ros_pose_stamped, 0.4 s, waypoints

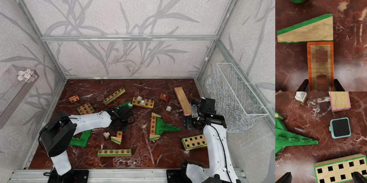R 230 -347 171, 43 -1 -90, -1 -100 1, 82. L 274 54 46, 32 -2 -95, -10 -100 -2, 32. Camera -130 -57 876, 64 0 -77, 0 -100 -1
right_pose: {position: {x: 0.2301, y: -0.3469, z: 0.1712}, orientation: {x: 0.976, y: -0.004, z: 0.218, w: 0.005}}
right_gripper: {position: 0.0817}
left_pose: {position: {x: 0.2739, y: 0.0535, z: 0.0463}, orientation: {x: -0.986, y: 0.050, z: -0.162, w: 0.000}}
left_gripper: {position: 0.0324}

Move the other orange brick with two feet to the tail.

right_pose: {position: {x: 0.2301, y: -0.3470, z: 0.1709}, orientation: {x: 0.976, y: -0.002, z: 0.216, w: 0.001}}
left_pose: {position: {x: 0.2777, y: 0.0468, z: 0.0588}, orientation: {x: -0.983, y: 0.051, z: -0.178, w: -0.017}}
left_gripper: {position: 0.0000}
